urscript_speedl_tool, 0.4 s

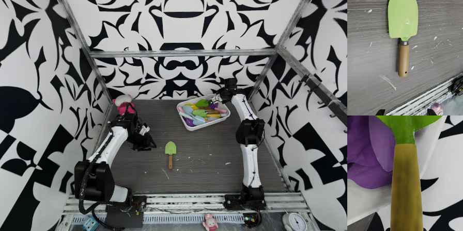R 327 743 773, -9 74 67, -45 -63 63, 24. L -119 730 363, 58 81 0, 81 -58 6, 38. Camera 884, 0 78 63, 100 0 0

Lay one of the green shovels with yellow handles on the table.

speedl(in_tool([-0.056, 0.029, -0.084, -0.06, -0.04, -0.01]), a=5) # right
rq_move(255) # right
speedl(in_tool([0.000, 0.000, 0.002, 0.00, 0.01, -0.01]), a=5) # left
rq_move(154) # left
